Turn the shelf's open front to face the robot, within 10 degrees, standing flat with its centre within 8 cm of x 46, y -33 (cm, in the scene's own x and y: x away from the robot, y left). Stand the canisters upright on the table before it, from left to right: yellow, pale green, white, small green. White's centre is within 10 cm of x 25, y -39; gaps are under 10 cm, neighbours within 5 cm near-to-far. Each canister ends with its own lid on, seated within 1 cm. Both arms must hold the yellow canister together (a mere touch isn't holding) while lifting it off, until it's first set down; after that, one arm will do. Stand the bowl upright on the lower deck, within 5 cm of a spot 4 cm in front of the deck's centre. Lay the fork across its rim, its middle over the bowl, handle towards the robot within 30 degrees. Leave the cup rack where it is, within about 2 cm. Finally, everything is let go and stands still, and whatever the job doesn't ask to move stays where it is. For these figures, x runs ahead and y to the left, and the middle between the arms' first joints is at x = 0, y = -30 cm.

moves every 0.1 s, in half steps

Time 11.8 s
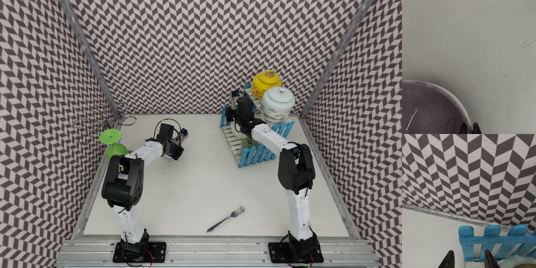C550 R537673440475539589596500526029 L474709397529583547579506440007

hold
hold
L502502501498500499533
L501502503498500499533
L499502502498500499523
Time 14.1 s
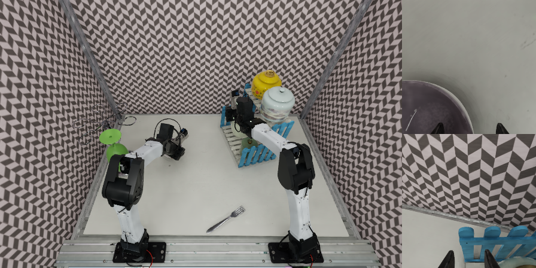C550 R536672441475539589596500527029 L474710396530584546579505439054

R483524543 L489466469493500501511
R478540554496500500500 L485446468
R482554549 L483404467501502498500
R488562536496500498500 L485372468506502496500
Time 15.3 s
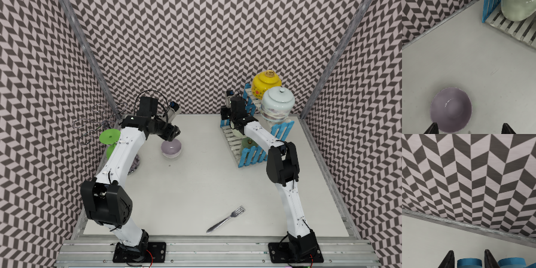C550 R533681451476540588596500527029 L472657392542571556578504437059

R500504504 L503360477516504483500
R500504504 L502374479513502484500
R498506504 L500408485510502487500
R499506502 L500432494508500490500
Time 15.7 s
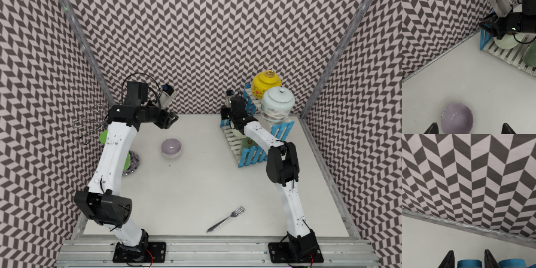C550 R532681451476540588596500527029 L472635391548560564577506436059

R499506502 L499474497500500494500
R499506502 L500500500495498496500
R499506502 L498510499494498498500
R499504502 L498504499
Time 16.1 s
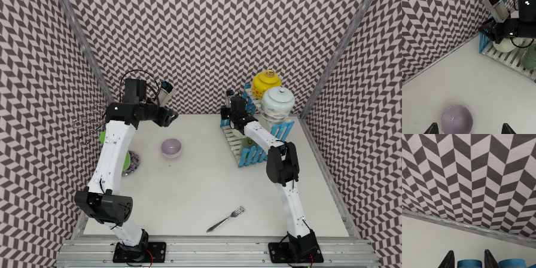C550 R532681451476540588596500527029 L472634391549560564577505436059

R499504502
R497506501
R499506502
R499504502
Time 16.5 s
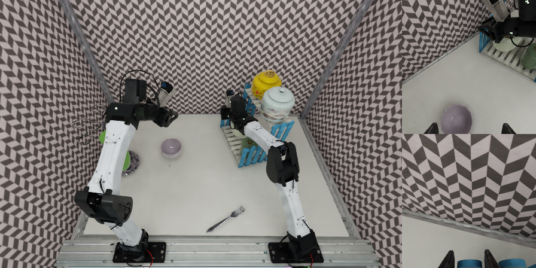C550 R532681451476540588596500527029 L472634391549560563577505436059

R499506502
R499504502
R499506502
R499506502
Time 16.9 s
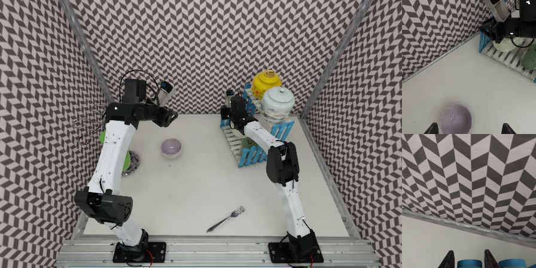C550 R532681451476540588596500527029 L472634391549560563577504437059

R497504501
R499502502500500500471
R500500500500500500471
R500500500500500500479
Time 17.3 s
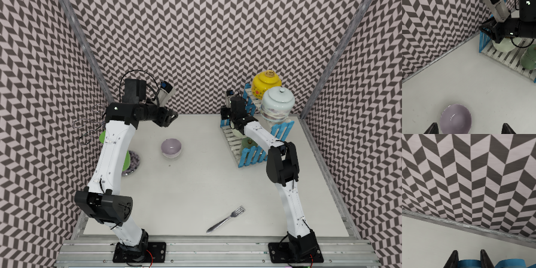C550 R533681451476540588596500526021 L472634391549560563577504437059

R500500500500500500479
R500500500500500500479
hold
R497416507522500509490
R495332513544500518490
R452260491565484526490
R409188469584468537490
R375188451584454537490
R337188434586438537490
R316190421586432537490
R310190414584430537490
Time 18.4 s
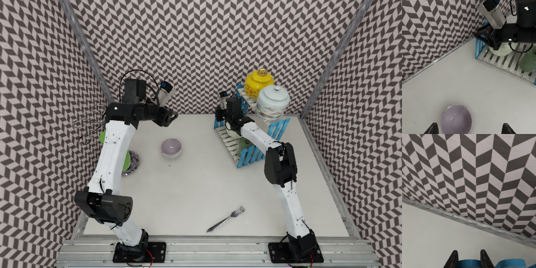C550 R523680448465540585593502538022 L472633391549560564577504437059

R324194411584434537490
R343198414584440538490
R364202415584444538490
R377206415581448539490
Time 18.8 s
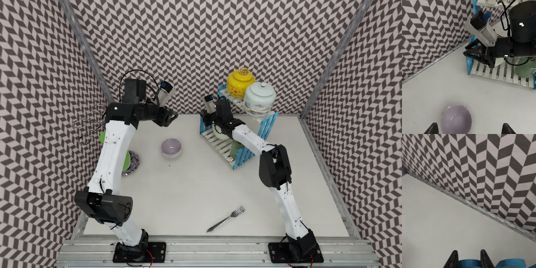C550 R500679437443539572579504561022 L472633391549560564577504437059

R383208411581448539490
R384210403580446541490
R385214391580442541490
R384220375579438541490
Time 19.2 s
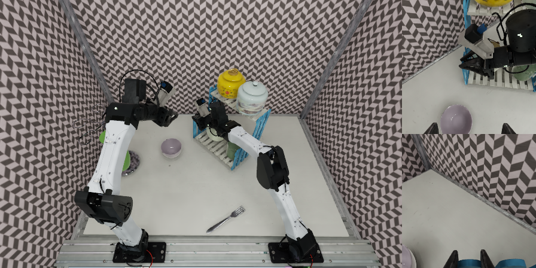C550 R490679429433538564570504571022 L472633391549560564577504437059

R395226365579434541490
R407232352576432542490
R428234343570428541490
R443242338566428540490
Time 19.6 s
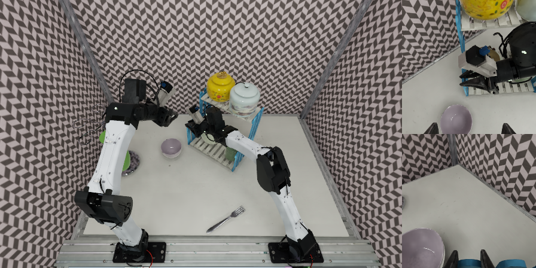C550 R483681419424537553558501582022 L472633391549560564577504437059

R463256340562428538490
R477268344560428537490
R492282345558428537490
R503294348557428536490
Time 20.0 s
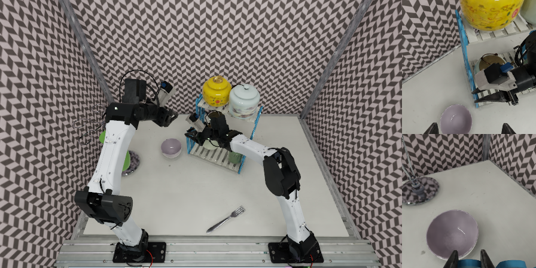C550 R483681401414538533536501593022 L472634391549560564577504437059

R515308351553426534490
R526320355548426535490
R537330362546426536490
R543342362542426534490
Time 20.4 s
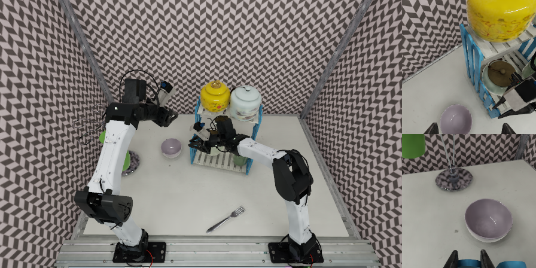C550 R487680387409538515517502599022 L472634391549560564577504437059

R545348380540434536490
R542354396536444534490
R531356424538456535490
R523356444538466535490
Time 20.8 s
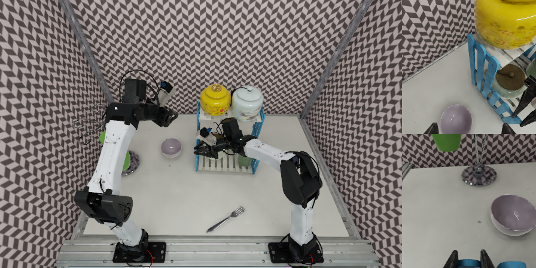C550 R494680376407537498499503600022 L472634391549560564577504437059

R519394475531482525490
R520430499524496514490
R523468501511500505490
R528506501500506494490
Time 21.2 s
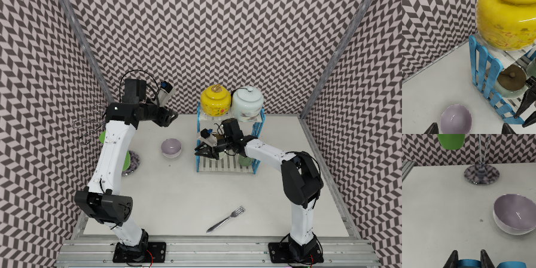C550 R494680375407538497497502600022 L472634391549560564577504437059

R525502502500506496490
R525498502500506496490
R524496503497506497490
R524496503497506497490
R524496503497506497490
R524496503497506497490
R524496503497506497490
R524496503497506497490
R524496503497506497490
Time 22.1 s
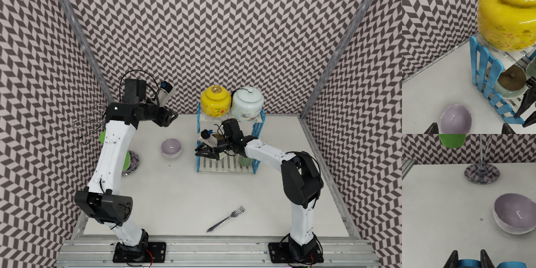C550 R495681375407538497497501600022 L472634391549560564577504437059

R523496503497506497490
R518496503497506497490
R511496505497506497490
R507496505497506497490
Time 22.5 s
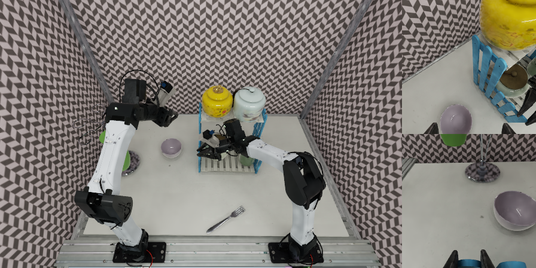C550 R497681374408538497497501600022 L472634391549560564577504437059

R507496505497506497490
R507494505496506498490
R507494505496506498490
R507496505496506498490
R507496505497506497490
R507496505499506497490
R507496505497506497490
R505494504496506498490
R505494504496506498490
R503496503498502499514
R500498500500500500508
R500500500500500500506
R489496491
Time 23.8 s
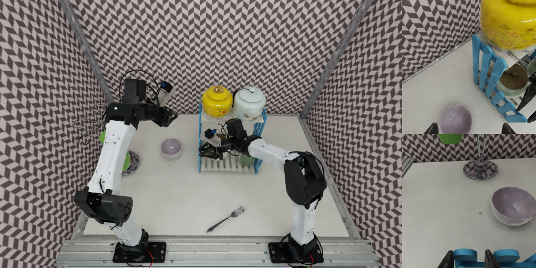C550 R499681376408539498499503600029 L472634391549560564577504437059

R485496494
R485496494
R485496494
R485496494
R485496494
R487496495
R487496495
R488496497
R490496498
R490496498
R490496498
R490496498
R490496498
R490496498
R490496498
R492496499
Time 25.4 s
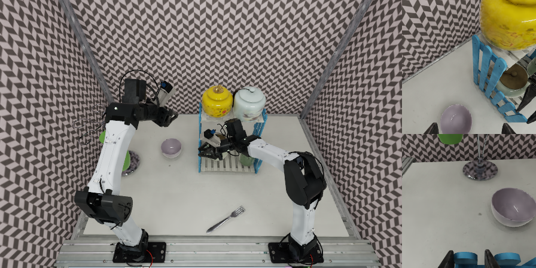C550 R498681375408539498499501600029 L472634391549560564577504437059

R496498498
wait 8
R511490494498498499500
R522484489494496498500
R539466499494502498500
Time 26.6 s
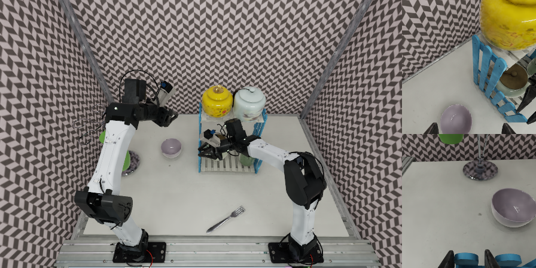C550 R498681375408540498498501600029 L472634391549560564577504437059

R552448506494508498500
R572426525495538496500
R585414535493566495500
R611408526489606491500
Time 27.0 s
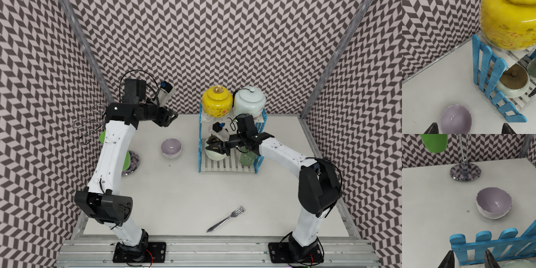C550 R509669378410541516518500598029 L472634391549560564577504437059

R632408526484634491500
R641404519486640492500
R641402514489636491500
R632410515486614492500
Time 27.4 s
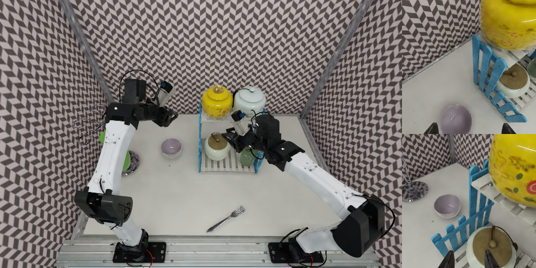C550 R524649377431539561566498575029 L472634391549560564577504437059

R629416522484596491500
R620414529487572495500
R609416525489554495500
R600426525489538495500
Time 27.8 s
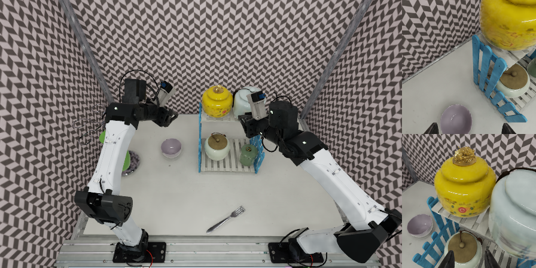C550 R541625381458536583589500545029 L472634391549560564577504437059

R594434530489526495500
R585446545489518495500
R578452558491512496500
R549482561493508497500
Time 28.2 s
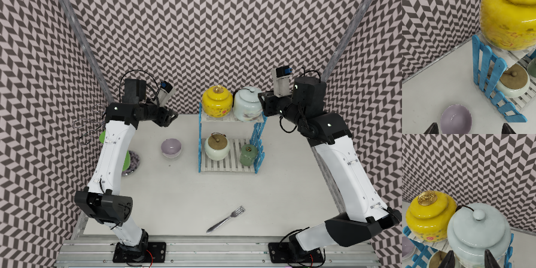C550 R555608387468532589594501533029 L472634391549560564577504437059

R522516558491504496500
R500540537487500495500
R495536522489498495500
R499524508491498496500
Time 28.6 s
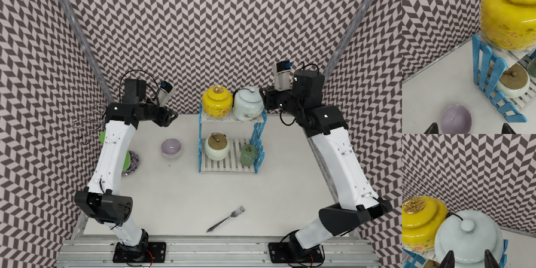C550 R557609394470533589595502531029 L472634391549560564577504437059

R500514504494500498500
R502514505494500498500
R502514505494500498500
R502514505494500498500
R502514505494500498500
R502514505494500498500
R502514505495500496500
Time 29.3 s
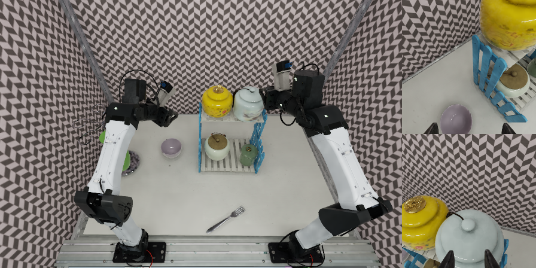C550 R557609394470534589595502531029 L472634391549560564577504437059

R502514505
R501512503
R501508503
R501508503
R501506503
R501506503
R501506503
R501506503
R501506503
R501506503
R501506503
R501506503
R501506503
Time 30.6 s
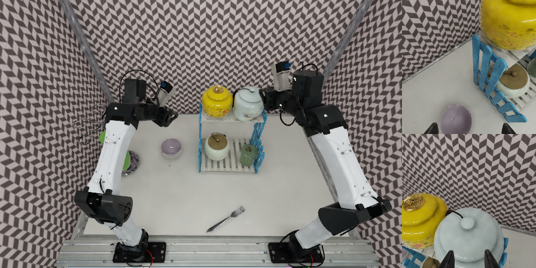C550 R557610394470535589595501531029 L472634391549560564577504437059

R495506517502502501521
R488506534504502502521
R482518551504502502511
R479522556
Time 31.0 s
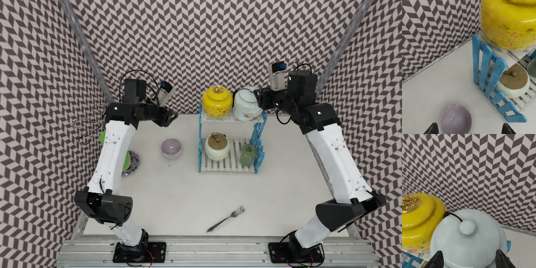C550 R556613399471537588595501531049 L472634391549560564577504437059

R482518551506500502500
R488504536507502503500
R488502530506502502500
R489504526
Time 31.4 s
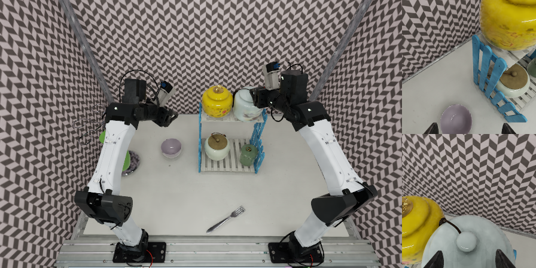C550 R554617404471537588595501531049 L472634391549560564577504437059

R489506526
R490504524
R492500520
R492502519504500502500
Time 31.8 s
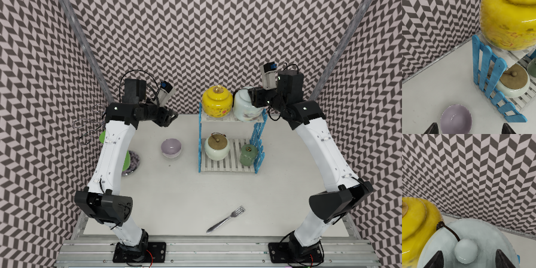C550 R553618407471537588595501531049 L472634391549560564577504437059

R492506519
R492508519
R494502515
R495498511
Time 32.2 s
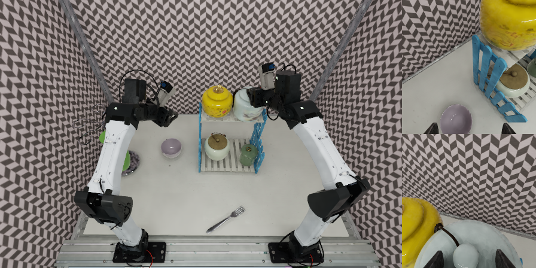C550 R552620409471537588595501531049 L472634391549560564577504437059

R494498509
R495498507
R497500507
R497500507
R497500507
R497500507
R497500507
R495500507
R495500507
R497500507
R497500507
R498500504500500500460
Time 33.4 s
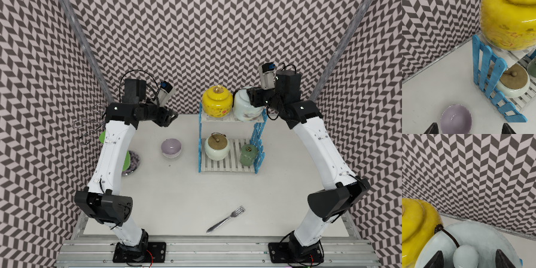C550 R552620409471537588595501531049 L472634391549560564577504437059

R500500500500500500460
R500500500500500500470
R500500500500500500478
R500500500500500500478
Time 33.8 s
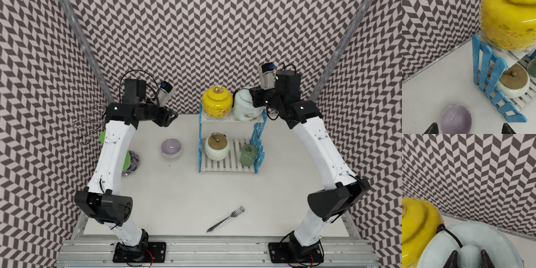C550 R552620409470537588595501533022 L472634391549560564577504437059

R500500500500502500478
R502446494515502506490
R507390488529502509490
R508340458542502515490
R509292430556502521490
R510292392563502526490
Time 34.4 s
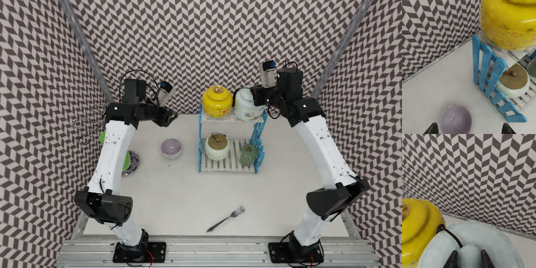C550 R552617407470537588595500532022 L472634391549560564577504437059

R511296356564504528490
R509342329554502526490
R508386333544504524490
R511430356538506524490
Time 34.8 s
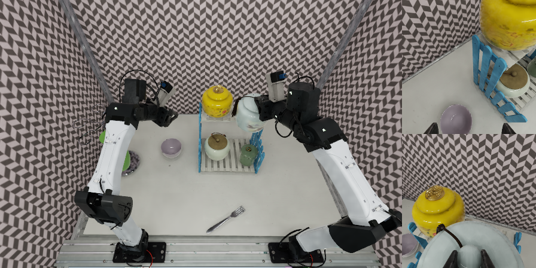C550 R551612382466531589594500535022 L472634391549560564577504437059

R513460378533508524490
R512486406529510525490
R512496423528510527490
R512500438530510527490
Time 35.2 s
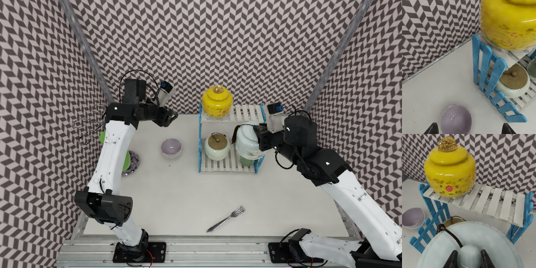C550 R550630365466539586593499537022 L472634391549560564577504437059

R512502449531508530490
R511504457535506531490
R511504463538504533490
R511500468540500534490
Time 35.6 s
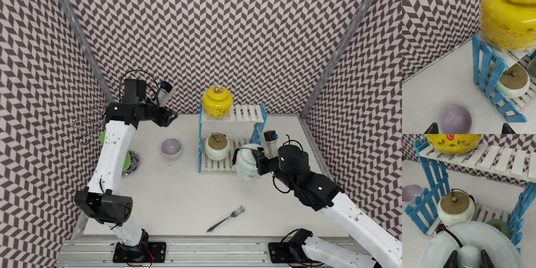C550 R552652356466543584592499538022 L472634391549560564577504437059

R512496470544498535490
R512494475546496536490
R507498477548494537490
R503496486544494535490
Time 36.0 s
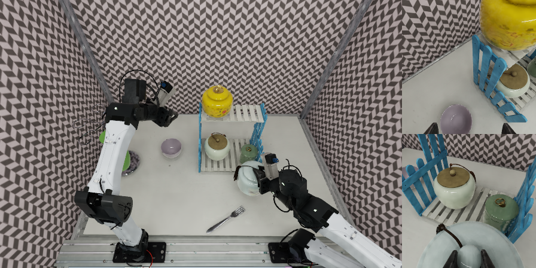C550 R556670349464541584592500540022 L472634391549560564577504437059

R500492494543494533490
R496470505541498532490
R493452512542500530490
R490444515537500526490
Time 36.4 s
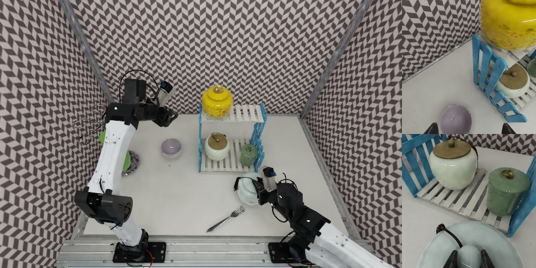C550 R557687346461541583591500542022 L472634391549560564577504437059

R490444515531500524490
R494464509522500515490
R498482504511500509490
R500494500507500505490
